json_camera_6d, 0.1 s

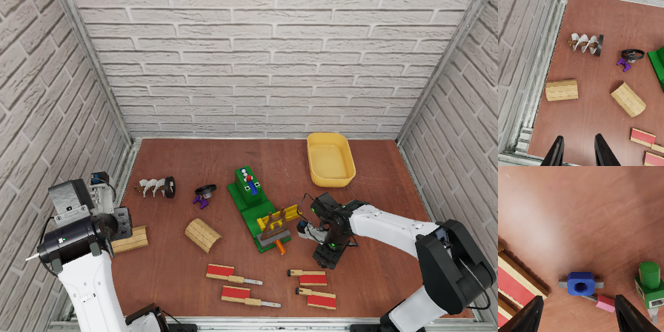R 241 275 892, -2 64 77, 58 -62 53, 72. L -313 130 692, -13 3 99, 98 -15 13, 28. Camera 901, 0 -63 -77
{"right": {"position": [0.241, 0.275, 0.892], "rotation": [-0.817, -0.453, 0.356, 0.576, -0.624, 0.528], "gripper": 0.072}, "left": {"position": [-0.313, 0.130, 0.692], "rotation": [-0.150, -0.989, 0.015, 0.981, -0.147, 0.129], "gripper": 0.028}}

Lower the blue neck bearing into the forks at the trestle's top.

{"right": {"position": [0.240, 0.279, 0.900], "rotation": [-0.816, -0.456, 0.355, 0.578, -0.624, 0.526], "gripper": 0.074}, "left": {"position": [-0.313, 0.130, 0.692], "rotation": [-0.151, -0.988, 0.016, 0.981, -0.148, 0.128], "gripper": 0.028}}
